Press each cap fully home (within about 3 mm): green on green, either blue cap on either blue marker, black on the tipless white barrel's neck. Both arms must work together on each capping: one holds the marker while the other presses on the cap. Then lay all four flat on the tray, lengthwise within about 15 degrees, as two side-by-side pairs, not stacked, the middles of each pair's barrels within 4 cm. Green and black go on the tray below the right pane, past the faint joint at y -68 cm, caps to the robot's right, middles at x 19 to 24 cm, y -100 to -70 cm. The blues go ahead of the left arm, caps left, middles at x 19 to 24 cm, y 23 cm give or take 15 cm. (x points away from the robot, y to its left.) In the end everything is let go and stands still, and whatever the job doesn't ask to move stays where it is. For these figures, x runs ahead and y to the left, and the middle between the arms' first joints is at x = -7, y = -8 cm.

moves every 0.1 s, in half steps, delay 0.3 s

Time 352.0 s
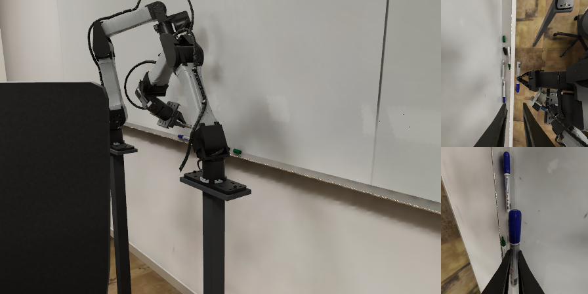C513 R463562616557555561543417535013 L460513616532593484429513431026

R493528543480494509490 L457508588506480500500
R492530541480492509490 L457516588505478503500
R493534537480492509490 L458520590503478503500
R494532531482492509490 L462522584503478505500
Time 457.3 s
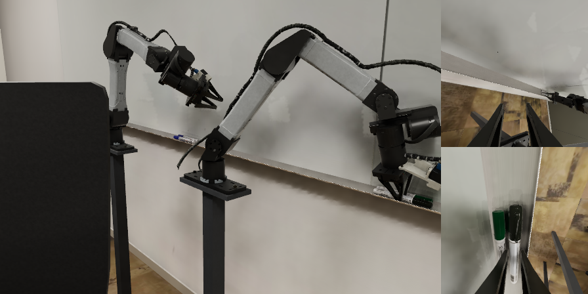C513 R609582469531593518429535439022 L499535563584552519554431452036

R455442510496500499500
R456432507493500496500
R457420509491500490500
R451414511491500488500
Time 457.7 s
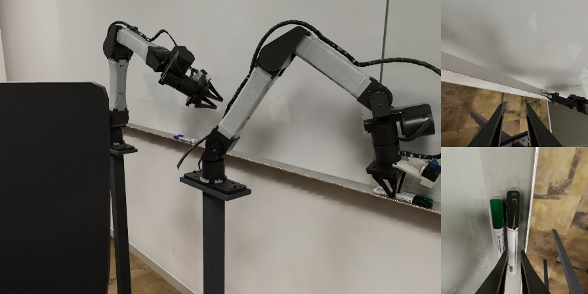C513 R605580471531593519429536439021 L499535563584552519554431452036

R449414511490500486500
R449418511490500486500
R455436510491500490500
R462450506492500492500
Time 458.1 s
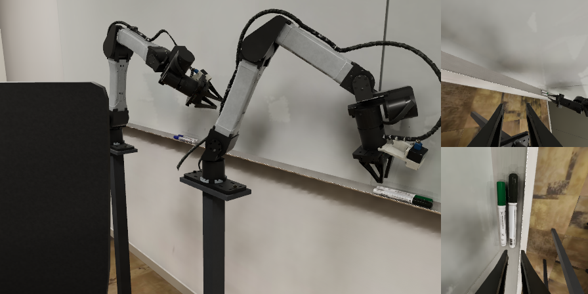C513 R598570473534592517430537439021 L499535563584552519554431452036

R475470500493500496500
R483484498
R491488496
R493488496
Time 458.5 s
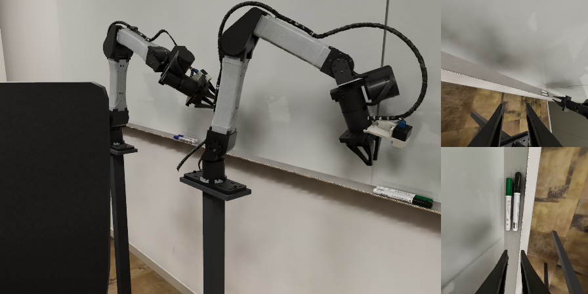C513 R592561475540590515433540438021 L499535563584552519554431452036

R495486495
R495486495
R495488495
R497490497
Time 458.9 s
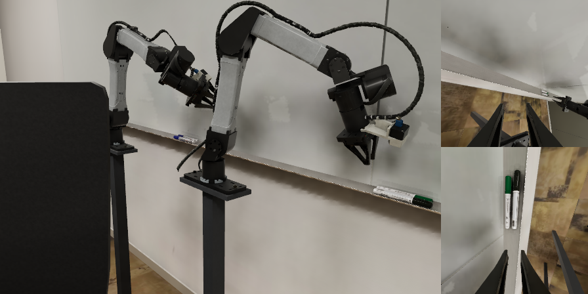C513 R591561476540590515433540438021 L499535563584552519554431452036

R498496499
hold
hold
hold
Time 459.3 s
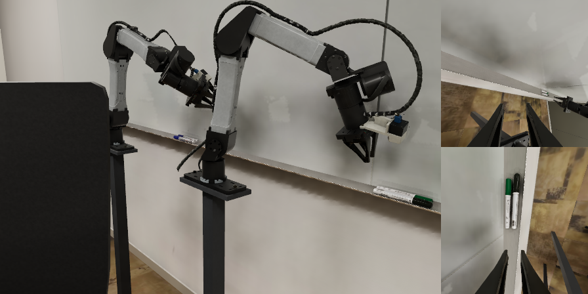C513 R591559475541590513433539437021 L499535563584552519554431452036

hold
hold
hold
hold
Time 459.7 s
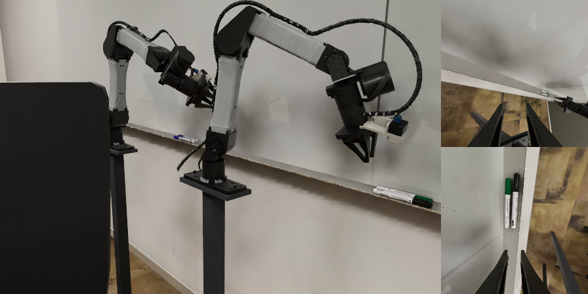C513 R591559475541590513433539437021 L499535563584552519554431452036

hold
hold
hold
hold
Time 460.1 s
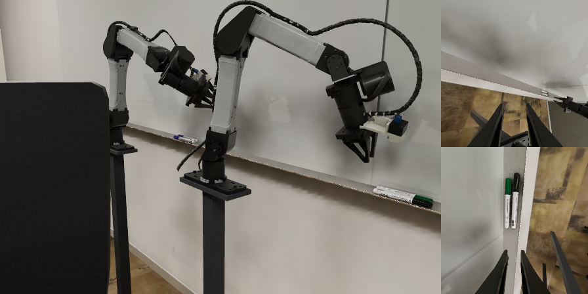C513 R591559475541590513433539437021 L499535563584552519554431452036

hold
hold
hold
hold
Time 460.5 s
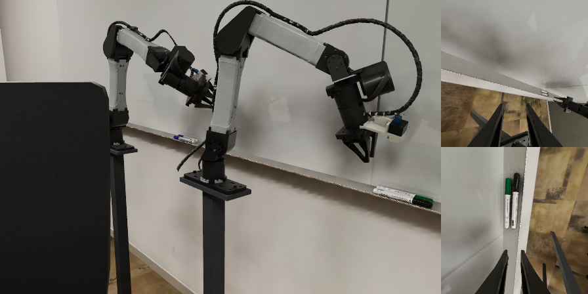C513 R591559475541590513433539437021 L499535563584552519554431452036

done
